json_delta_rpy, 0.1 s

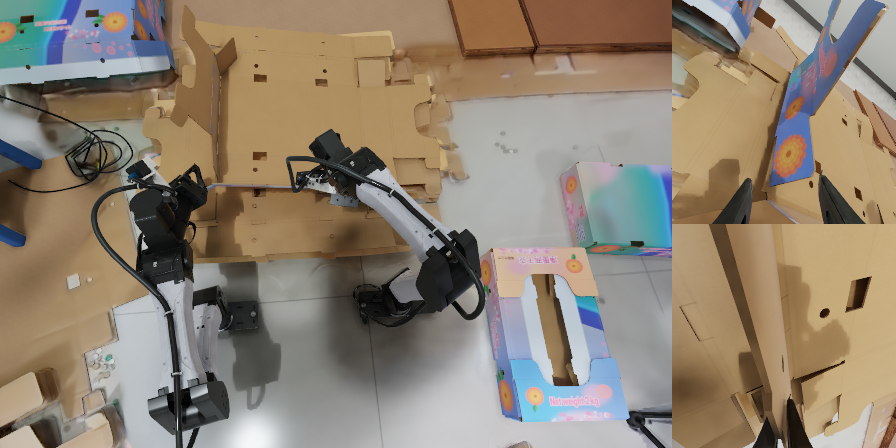R 264 -113 180, 36 -6 -93, 91 -17 37, 5. L 279 242 264, 95 -6 -31, 13 -82 55, 45. Camera -151 -29 1017, 36 -6 -93, -8 -100 3

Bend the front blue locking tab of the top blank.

{"right": {"position": {"x": -3.2, "y": -0.9, "z": -1.8}, "rotation": {"roll": -1.5, "pitch": -1.5, "yaw": 1.0}, "grip": 0.00}, "left": {"position": {"x": 0.1, "y": 0.2, "z": 0.6}, "grip": 0.50}}
